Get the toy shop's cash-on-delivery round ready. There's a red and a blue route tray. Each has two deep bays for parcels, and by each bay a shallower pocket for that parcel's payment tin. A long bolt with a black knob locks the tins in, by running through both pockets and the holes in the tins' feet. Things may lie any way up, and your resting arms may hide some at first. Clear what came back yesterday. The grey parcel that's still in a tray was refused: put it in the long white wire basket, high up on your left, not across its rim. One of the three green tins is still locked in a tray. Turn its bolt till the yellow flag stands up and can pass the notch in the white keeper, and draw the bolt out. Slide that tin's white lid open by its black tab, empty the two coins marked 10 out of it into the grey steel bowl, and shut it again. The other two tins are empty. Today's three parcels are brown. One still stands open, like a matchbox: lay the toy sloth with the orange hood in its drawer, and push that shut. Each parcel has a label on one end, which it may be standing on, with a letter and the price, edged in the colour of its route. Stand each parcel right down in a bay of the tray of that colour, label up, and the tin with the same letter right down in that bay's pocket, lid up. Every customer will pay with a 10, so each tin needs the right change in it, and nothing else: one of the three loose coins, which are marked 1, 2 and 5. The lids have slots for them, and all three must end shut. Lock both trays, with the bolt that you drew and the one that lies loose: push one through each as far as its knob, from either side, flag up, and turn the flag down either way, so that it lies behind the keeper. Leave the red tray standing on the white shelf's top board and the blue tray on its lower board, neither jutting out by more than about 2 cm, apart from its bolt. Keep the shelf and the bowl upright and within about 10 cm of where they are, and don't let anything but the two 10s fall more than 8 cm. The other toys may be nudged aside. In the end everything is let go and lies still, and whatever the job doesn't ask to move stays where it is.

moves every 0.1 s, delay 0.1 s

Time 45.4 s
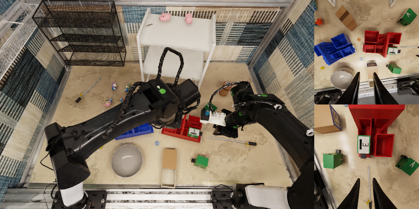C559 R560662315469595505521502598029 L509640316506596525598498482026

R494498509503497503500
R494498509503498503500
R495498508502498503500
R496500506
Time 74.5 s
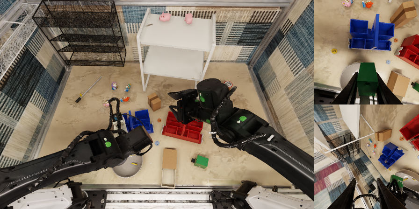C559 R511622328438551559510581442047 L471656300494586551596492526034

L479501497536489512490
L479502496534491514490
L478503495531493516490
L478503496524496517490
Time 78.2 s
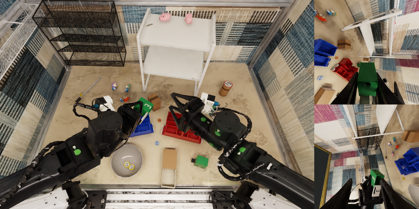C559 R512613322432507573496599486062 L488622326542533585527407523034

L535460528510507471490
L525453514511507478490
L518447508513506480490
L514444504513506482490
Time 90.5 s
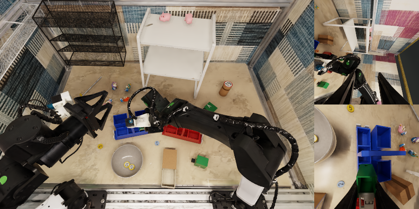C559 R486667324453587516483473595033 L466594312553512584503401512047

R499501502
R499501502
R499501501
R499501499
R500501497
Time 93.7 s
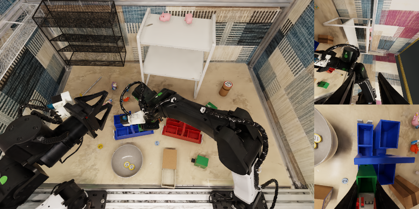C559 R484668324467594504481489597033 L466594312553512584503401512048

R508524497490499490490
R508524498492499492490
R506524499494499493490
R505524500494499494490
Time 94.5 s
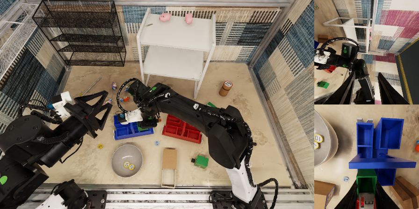C559 R483668325472596500480494598033 L466594312553512584503401512048

R505524500496499496490
R505524500496499496490
R505524499496499495490
R505524499496499496490
R505524499496499496490
R505524499496499496490
R505524499496499496490
R505524499496499496490
R505524499496499496490
R500500500500500500490
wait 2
R501501501
R502499501
R502498500
R502493500
R501488500
R496483505505500506490
R492479508509500511490
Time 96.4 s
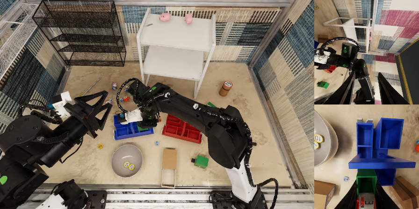C559 R483667325472596500480494598033 L466594312553512584503401512048

R494479507513500515490
R496476505515501517490
R498477503514501517490
R499477502513501515490
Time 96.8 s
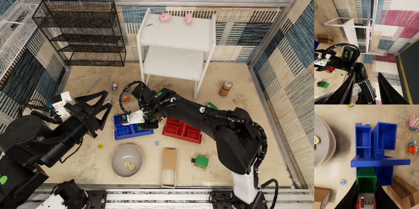C559 R483668325463593508481484597033 L466594312553512584503401512048

R498477503511501513490
R499478503508501510490
R499479502506501507490
R501480501504501506490
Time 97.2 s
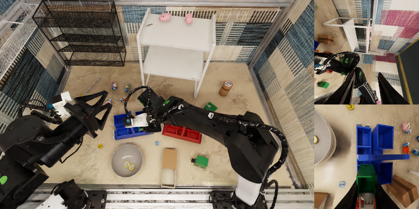C559 R485668323456589514483477596033 L466594312553512584503401512048

R503482499503501505490
R503482498503501504490
R502481500502501504490
R501481501502501504490
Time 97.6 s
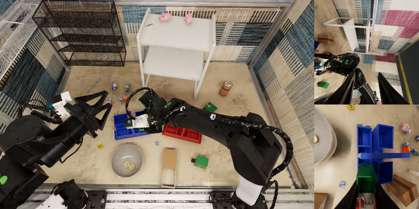C559 R485668323455588515483476596033 L466594312553512584503401512048

R501482501502501503490
R501481501502501504490
R501481501502501504490
R501483501502500503490
R501489501
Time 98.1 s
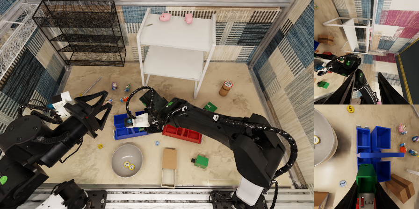C559 R485665323454587516484474595033 L466594312553512584503401512048

R500497499
R500502499
R500502499
R500502499
hold
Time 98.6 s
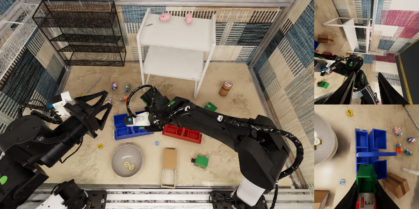C559 R486663323453587517485473595033 L466594312553512584503401512048

hold
R498502500
R497502501500500501490
R497505501
R497508501
R497511501
R498515500
R499516499
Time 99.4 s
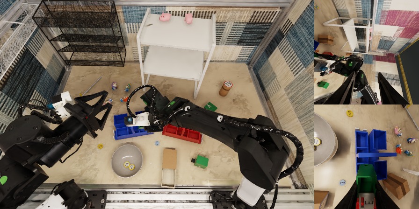C559 R485664323452586517485473595033 L466594312553512584503401512048

R499515499
R498512500
R498510500
R498509500
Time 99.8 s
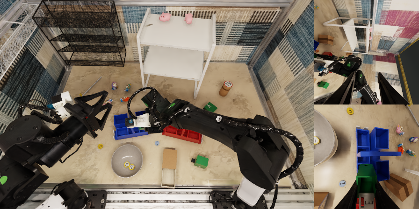C559 R486665323452586517485472595033 L466594312553512584503401512048

R498509500
R499509499
R499509500
R499509499
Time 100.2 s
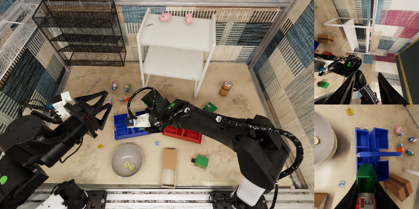C559 R486666323452586518485472595033 L466594312553512584503401512048

R499507498
R500505496
R500502494
R501500495
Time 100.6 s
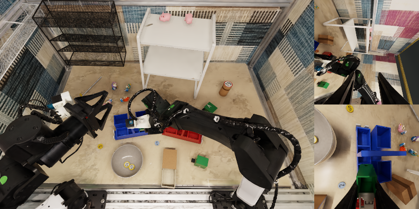C559 R486668323452586517485473595033 L466594312553512584503401512048

R500498495
R500497495
R500497495
R501497496
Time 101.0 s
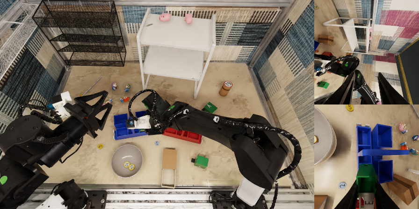C559 R486668323452586517486473595033 L466594312553512584503401512048

R502497496
R504497496
R506498497
R507498497
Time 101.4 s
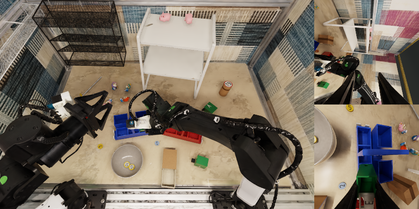C559 R486668322452586518486473595033 L466594312553512584503401512048

R508498497
R507498497
R507498496
R507499495498499497490
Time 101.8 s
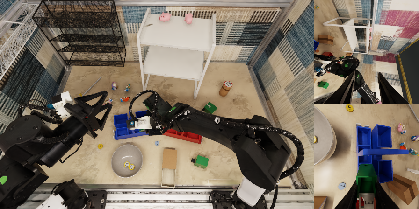C559 R486668322451585518486472595033 L466594312553512584503401512048

R507501494497499496490
R508504494496499494490
R508507493494499493490
R509509494492499490490
R508511495490499489490
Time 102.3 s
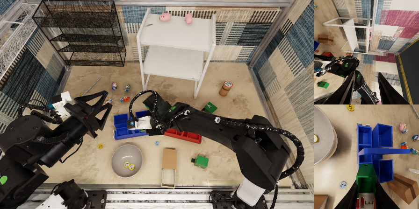C559 R487669322453587516485474596033 L466594312553512584503401512048

R506511496489499488490
R506512495489499487490
R506512495489499487490
R506513496489499487490
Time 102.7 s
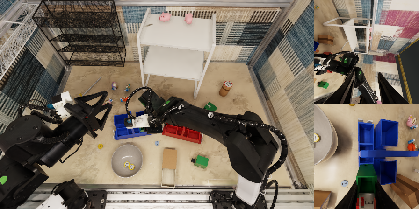C559 R486670322461591509483483597033 L466594312553512584503401512048

R507513496489500487490
R507513497489500487490
R506512497490499488490
R505511498491499489490
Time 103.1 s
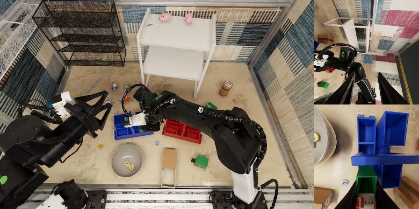C559 R485672323468595502482492598033 L466594312553512584503401512048

R505506497493499492490
R504501499496500495490
R502500500497500496490
R502500501498499497490
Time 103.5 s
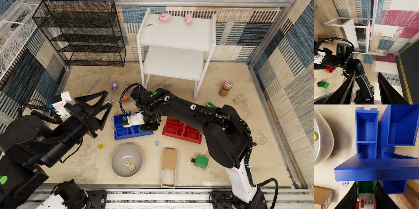C559 R485674324473596498482497598033 L466594312553512584503401512048

R502500501498499497490
R502500501
R502500500
R502500500
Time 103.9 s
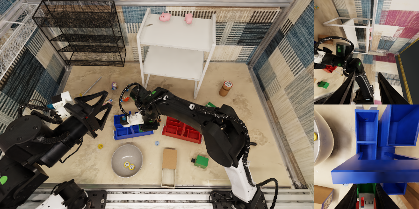C559 R485674324474596497482498598033 L466594312553512584503401512048

R502499500
R502499500
R502499500
R502500500
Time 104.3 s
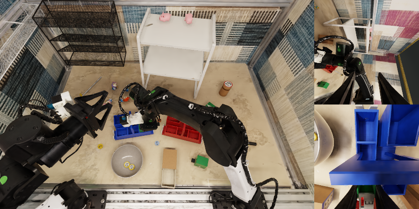C559 R485674324475597496482499598033 L466594312553512584503401512048

R502500500
hold
hold
hold
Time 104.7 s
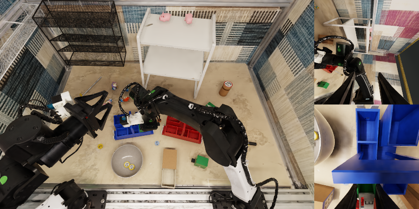C559 R485674323475597496481499598033 L466594312553512584503401512048

hold
R501500500500501500514
R501500500500501500509
R504496498499500499505
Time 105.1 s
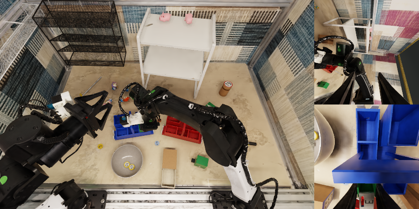C559 R485674324475597496481499598044 L466594312553512584503401512048

R508491496498500498500
R511476498499498501500
R513462501500497504500
R522460504500497507500
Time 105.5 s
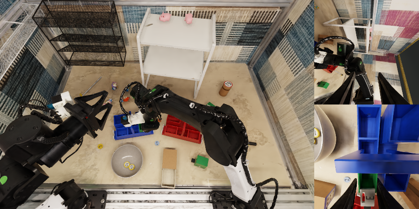C559 R488673324477597494481502598042 L466594312553512584503401512048

R527460505501498509500
R528466503501498510500
R525477498500497508500
R515487494499497506500
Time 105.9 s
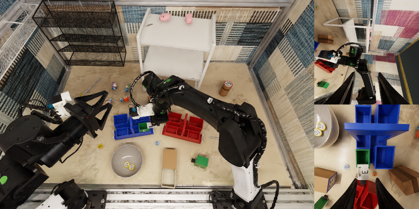C559 R496664328471596495482499598042 L466594312553512584503401512048

R511491493499497504490
R509492493499499504490
R510491495500500504495
R510489496500500504500
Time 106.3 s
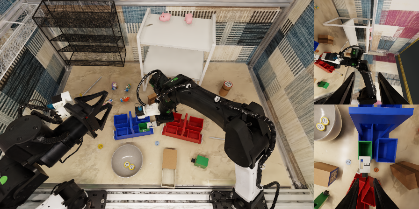C559 R501664328470595493481501598032 L466594312553512584503401512048

R508489497501500504500
R507489497500500503500
R507491495500500503500
R506491495500500503500
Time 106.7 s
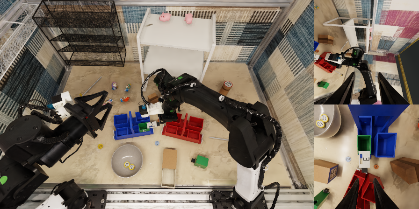C559 R503664329469595493482501598032 L466594312553512584503401512048

R504491494
R502490494500500503500
R501490493500500503500
R500490493500500503500
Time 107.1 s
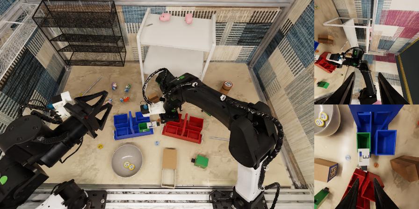C559 R505664329469595493483502598032 L466594312553512584503401512048

R501490493
R500490493
R500491495
R499495497
R500500498
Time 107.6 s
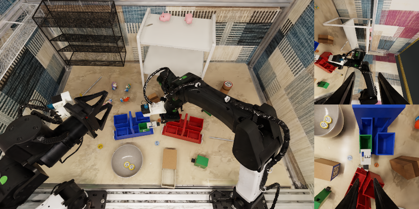C559 R505661328467594494483500598032 L466594312553512584503401512048

R500503499
R500502500
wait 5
R499503502501500500500
R497504503502499500500
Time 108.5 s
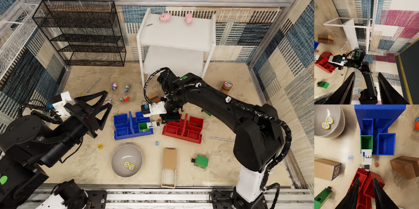C559 R505661327466594493482501598032 L466594312553512584503401512048

R496509504
R495512504502499500500
R494518502
R493522501
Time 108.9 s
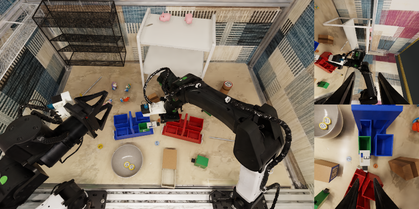C559 R504662328465594495482498598032 L466594312553512584503401512048

R494520501
R494520500
R495519499
R495520498
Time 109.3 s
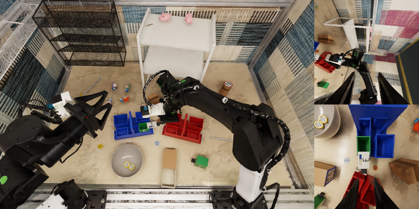C559 R503665329464593496482497598032 L466594312553512584503401512048

R496518499
R496518499498500497500
R497519498498500497500
R498517498498500497500
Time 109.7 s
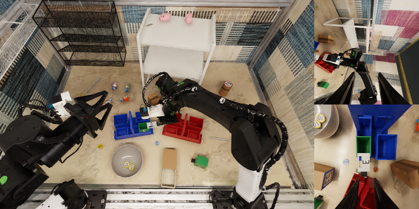C559 R502668328464593496482498598032 L466594312553512584503401512048

R498516497498500497500
R499515497498500497500
R499514497498500497500
R499514496498500497500
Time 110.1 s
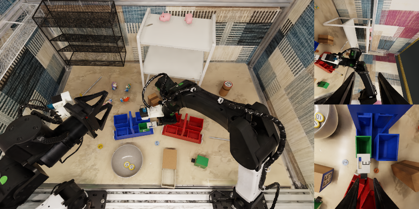C559 R502669328464593496482498598032 L466594312553512584503401512048

R499513497498500497500
R499513497498500497500
R499512497498500497500
R500510498
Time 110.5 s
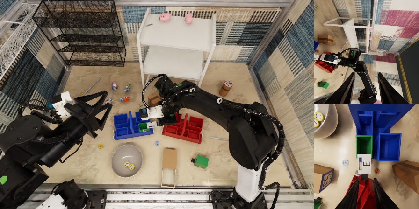C559 R502670328465594495482499598032 L466594312553512584503401512048

R500505499
R501502501
hold
hold
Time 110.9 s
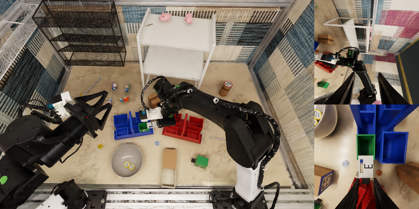C559 R501672327466594493482500598032 L466594312553512584503401512048

hold
hold
hold
R500500500500500500476
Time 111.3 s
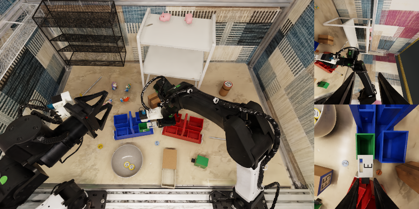C559 R502672327467594494482500598032 L466594312553512584503401512048

R500499500500500500476
R500499500500500500488
R500500500500500500494
R499501501500500501494
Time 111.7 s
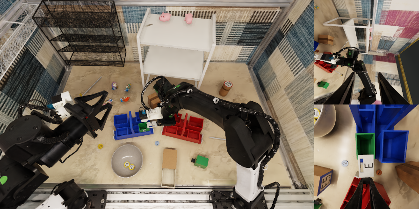C559 R502672327467594494482500598015 L466594312553512584503401512048

R499503501501500501494
R499504501
R500506500500500500490
R498506500
R497506500
R492506499500501500490
R487506498
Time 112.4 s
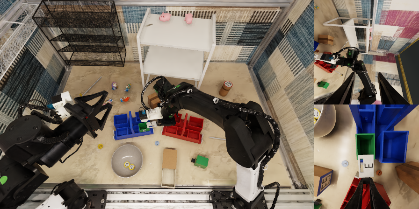C559 R501672327467594494482500598015 L466594312553512584503401512048

R483506497
R483506498
R487505499
R490506499
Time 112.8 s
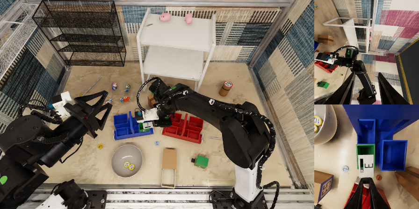C559 R496672326465594494482500598015 L466594312553512584503401512048

R492506500
R491506500
R492506500
R493506500
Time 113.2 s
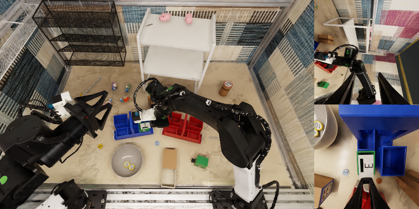C559 R494672326465594494482500598015 L466594312553512584503401512048

R493506500
R495506501
R495506501
R495506501
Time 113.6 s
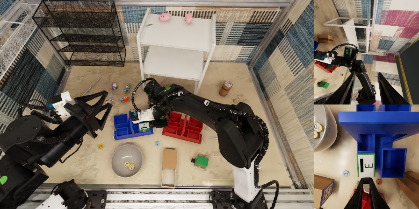C559 R493672325466594494483500599015 L466594312553512584503401512048

R496506501
R496506501
R496506501
R496506501
R496506501
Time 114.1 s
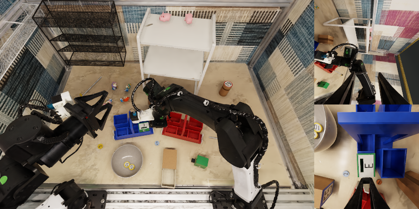C559 R493672325467594494483500599015 L466594312553512584503401512048

R496506501
R497506501
R498506500
R498506500
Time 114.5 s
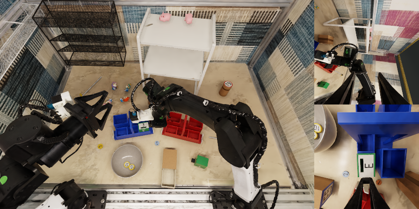C559 R492672326467594494483500599015 L466594312553512584503401512048

R498506500
R498506500
R498506500
R498506500
R498506500
R498504500 L497516497493500504500
R499502500 L494532494486500507500
R499502500500500500514 L485555491475499512500
R499502500500500500514 L478570488467498515500
R503495499499499499511 L473578487462497517500
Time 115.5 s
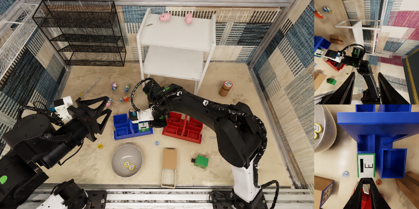C559 R492673326467594494483500598022 L463603311550527583510404525048

R510482497 L472578485461497517500
R511469501 L471578487461496517500
R510462505502500502500 L469578487461496518500
R507462506503500503500 L469576487462496517500
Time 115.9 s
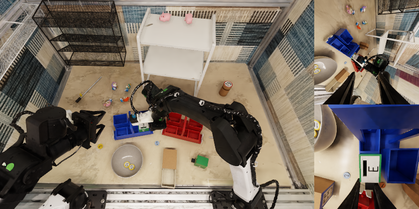C559 R493674324470595491482504598027 L452629311533566567522425563048

R507467506504500503500 L469576487462496517500
R508471504503500503500 L469578488462496517490
R507472503503500503500 L468582487461496517490
R506472504504500504500 L468579484462495516494
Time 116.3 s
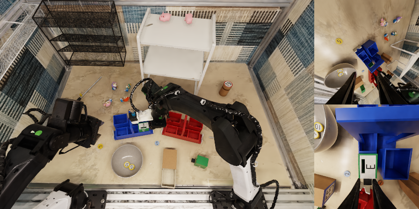C559 R493673325470595491483504598027 L443653311516591538527459587038

R505472504504500504500 L468575483463495516500
R504474504504499504500 L475557482470496512500
R502481502503499503500 L481543482476496509500
R500491500 L488522484485498505500
